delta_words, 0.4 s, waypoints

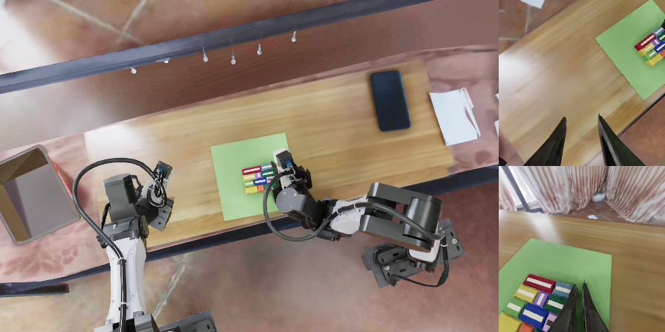R 63 1280 285, -41 47 78, 89 3 45, 7. L -208 1224 194, 24 86 45, 90 -2 -44, 41. Camera 1304, 0 98 21, 100 0 0

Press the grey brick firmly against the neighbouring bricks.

R right 17 down 24 near 4 tipnear 1 tipright 5 close 1 L right 1 down 8 near 2 tipnear 1 tipright 1 close 1
